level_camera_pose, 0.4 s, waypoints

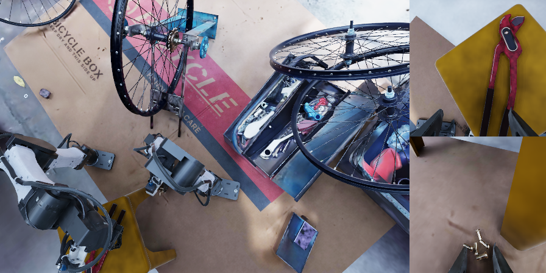R -285 1000 -16, -31 60 -74, -91 3 41, 27. L -352 697 -153, -1 83 -55, -97 13 22, 76. Camera 1013, -11 98 18, 99 11 0
R429750246469560426409503541027 L412674212499583445403513522076

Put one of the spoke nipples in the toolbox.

R429750247469562428408501540021 L412675212498584445403513522076
